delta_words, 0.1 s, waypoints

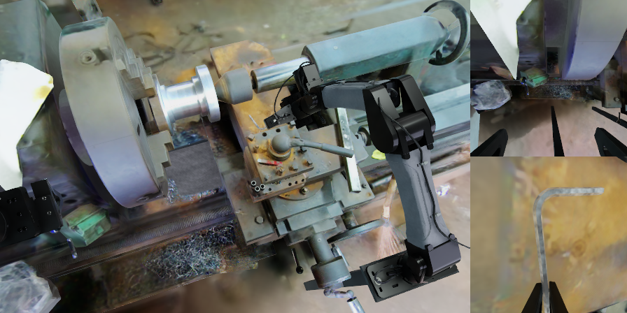R 161 877 538, -35 90 25, -42 -39 82, 9. L -316 456 120, -14 88 45, 95 -2 32, 92. Camera 893, 0 91 41, 100 0 0

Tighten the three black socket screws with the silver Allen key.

R right 9 up 12 near 10 tipnear 1 tipright 1 close 9 L right 0 close 36
